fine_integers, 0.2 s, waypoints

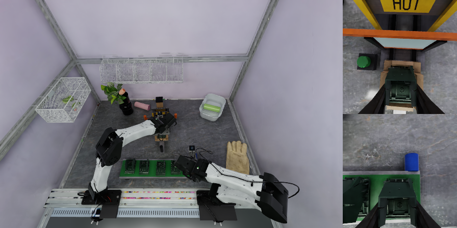R 153 -180 73, 49 -1 -87, 0 -100 1, 45. L 385 3 84, 52 9 -85, 12 -99 -4, 46. Camera -128 -87 884, 63 2 -77, 1 -100 -2
15258,-17999,7302,30334,39,7919,4542,38514,267,8383,-29521,-1666,-8395,4604

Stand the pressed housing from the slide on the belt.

15411,-17790,7299,30369,-34,7948,0,38511,263,8388,-29675,-1678,-8379,0
